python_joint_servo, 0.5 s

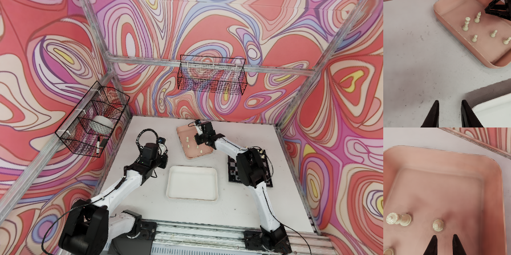R joints 32 141 111 -13 -1 0, 545 37 55, 61 40 -69, 54 -84 -1, 16. L joints -14 69 36 -8 0 1, 336 218 134, 73 -19 -66, -25 -97 0, 22. Camera -93 53 882, 65 3 -76, 7 -100 3
right.servo_j([0.562, 2.467, 1.943, -0.233, -0.012, -0.006])
right.gripper.move(0.016)
left.servo_j([-0.247, 1.203, 0.632, -0.141, 0.005, 0.010])
left.gripper.move(0.022)

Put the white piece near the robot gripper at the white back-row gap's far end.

right.servo_j([0.575, 2.474, 1.961, -0.181, -0.008, -0.010])
left.gripper.move(0.023)
